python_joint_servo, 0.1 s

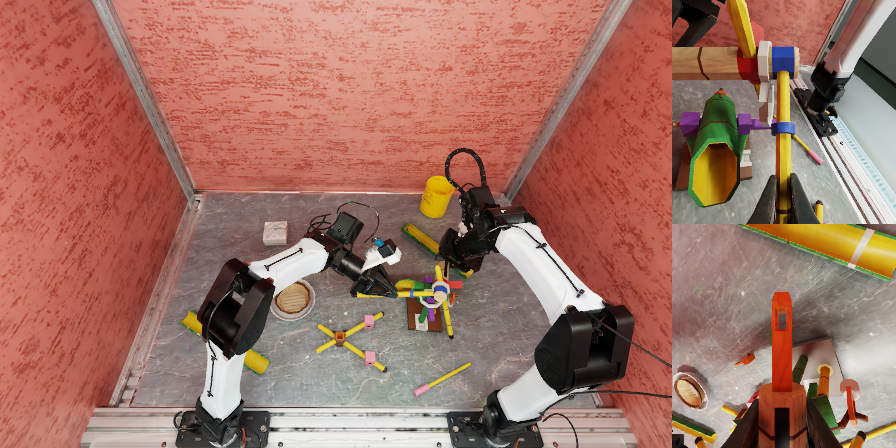R joints 8 93 84 -65 -12 38, 345 -219 175, 24 23 -94, -42 -85 -31, 28. L joints -36 114 85 -32 70 40, 256 -79 175, -43 -85 -32, -88 33 33, 10. Camera -116 61 883, 63 -1 -77, 0 -100 1
right.servo_j([0.148, 1.619, 1.471, -1.133, -0.205, 0.662])
right.gripper.move(0.028)
left.servo_j([-0.636, 1.997, 1.487, -0.567, 1.214, 0.690])
left.gripper.move(0.010)

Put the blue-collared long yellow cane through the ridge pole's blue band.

right.gripper.move(0.000)
left.servo_j([-0.654, 1.998, 1.501, -0.536, 1.206, 0.652])
left.gripper.move(0.000)
